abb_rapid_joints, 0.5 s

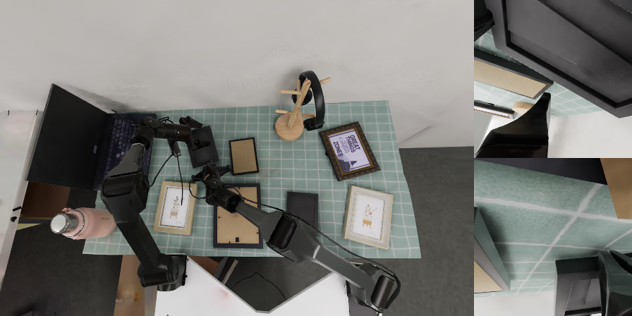R joints 62 151 -122 -40 35 -108, 364 207 16, 58 27 -77, -32 94 8, 0. L joints 9 134 -95 -51 61 -82, 481 233 64, 20 -66 -72, 88 45 -17, 88. Camera 153 8 893, 27 10 -96, 4 -100 -9
T_ROB_R: MoveAbsJ [62.2,151.3,-122.0,-39.5,35.4,-108.5], vmax, fine, tool0;
T_ROB_R: g_MoveTo 0.0;
T_ROB_L: MoveAbsJ [8.9,133.7,-94.8,-51.1,60.6,-82.1], vmax, fine, tool0;
T_ROB_L: g_MoveTo 88.5;

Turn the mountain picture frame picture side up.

T_ROB_R: MoveAbsJ [62.4,150.2,-118.5,-42.3,34.6,-105.0], vmax, fine, tool0;
T_ROB_L: MoveAbsJ [7.6,117.4,-79.9,-47.6,58.7,-71.3], vmax, fine, tool0;
T_ROB_L: g_MoveTo 71.3;
